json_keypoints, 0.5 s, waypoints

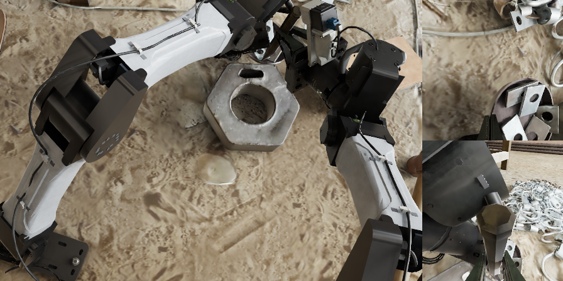R 446 -70 185, 64 71 -29, 75 -66 2, 20. L 483 -3 65, 47 -9 -88, 41 -86 31, 4. Camera -2 4 851, 32 -2 -95, 30 -95 12
{"right": {"points": [368.6, -155.2, 219.3, 430.5, -56.5, 184.2, 460.5, -83.2, 185.1]}, "left": {"points": [426.6, 8.4, 169.9, 488.2, -12.7, 68.4, 478.5, 7.6, 61.1]}}

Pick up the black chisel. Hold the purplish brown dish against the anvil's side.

{"right": {"points": [370.5, -154.6, 224.3, 439.9, -62.3, 190.1, 454.9, -75.5, 190.7]}, "left": {"points": [426.4, 7.9, 169.9, 486.7, -12.7, 67.7, 478.5, 4.5, 61.4]}}
